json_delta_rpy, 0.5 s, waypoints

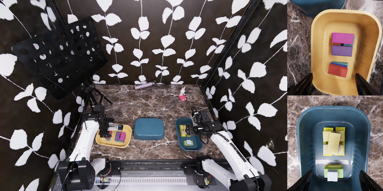R 205 -277 122, 32 1 -95, 1 -100 -1, 78. L 209 277 127, 14 -23 -96, -98 7 -16, 78. Camera -101 71 899, 62 -2 -78, -1 -100 2

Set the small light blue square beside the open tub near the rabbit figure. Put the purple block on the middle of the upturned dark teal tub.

{"right": {"position": {"x": -4.6, "y": 1.5, "z": -0.7}, "rotation": {"roll": 0.5, "pitch": 0.6, "yaw": -0.2}}, "left": {"position": {"x": -13.6, "y": -1.0, "z": -3.2}, "rotation": {"roll": 0.0, "pitch": 2.6, "yaw": -0.7}}}
